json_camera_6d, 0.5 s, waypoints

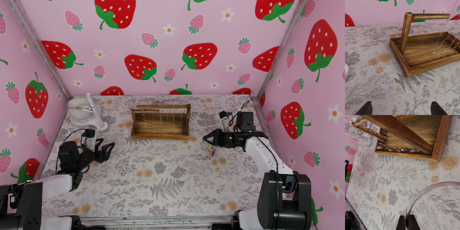R 146 100 850, -71 6 70, 69 25 68, 4. L -292 123 883, 46 -43 78, 89 23 -40, 63. Camera 883, 0 -63 -78
{"right": {"position": [0.146, 0.100, 0.850], "rotation": [0.135, -0.966, 0.219, 0.687, 0.251, 0.682], "gripper": 0.004}, "left": {"position": [-0.292, 0.123, 0.883], "rotation": [0.011, -0.873, -0.488, 0.886, 0.234, -0.399], "gripper": 0.063}}

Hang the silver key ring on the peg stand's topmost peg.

{"right": {"position": [0.072, 0.093, 0.782], "rotation": [0.151, -0.976, 0.156, 0.412, 0.205, 0.888], "gripper": 0.001}, "left": {"position": [-0.253, 0.115, 0.844], "rotation": [0.044, -0.796, -0.604, 0.710, 0.450, -0.542], "gripper": 0.051}}
